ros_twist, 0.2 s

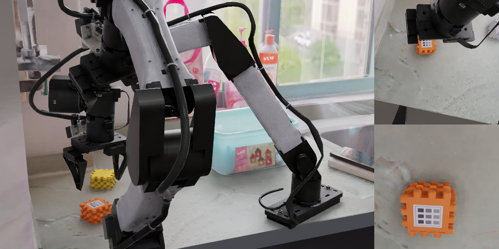R 280 106 87, 6 4 -100, -4 -100 -4, 91. L 133 172 304, 56 -25 -79, -15 -97 20, 92. Camera -646 738 558, 69 -66 -30, -69 -72 0

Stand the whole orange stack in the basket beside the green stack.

right_twist: {linear: {x: 0.005, y: 0.016, z: -0.024}, angular: {x: -0.01, y: 0.02, z: -0.03}}
right_gripper: {position: 0.091}
left_twist: {linear: {x: 0.000, y: 0.000, z: 0.000}, angular: {x: 0.00, y: 0.00, z: 0.00}}
left_gripper: {position: 0.092}
